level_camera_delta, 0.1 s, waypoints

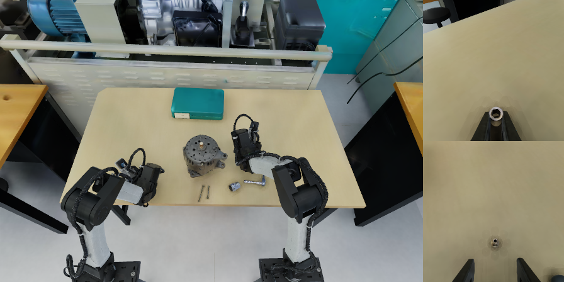R 177 891 591, 26 60 76, 95 0 -32, 41. L -344 936 459, -69 41 59, 66 2 75, 11. Camera 948, 1 83 56, 100 -1 0

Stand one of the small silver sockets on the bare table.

R499500500499500500501 L502498502501500498489
